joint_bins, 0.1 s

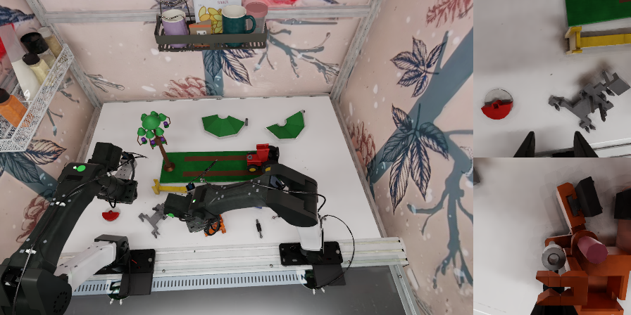R joints 77 109 72 -45 12 54, 119 51 45, 23 9 -97, 38 -93 0, 15. L joints -8 54 47 -68 1 2, 176 275 141, 25 -5 -97, -17 -98 0, 35. Camera -193 -48 893, 55 -3 -83, -4 -100 0

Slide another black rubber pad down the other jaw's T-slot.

128 131 129 128 128 127 0 128 128 128 128 128 128 94
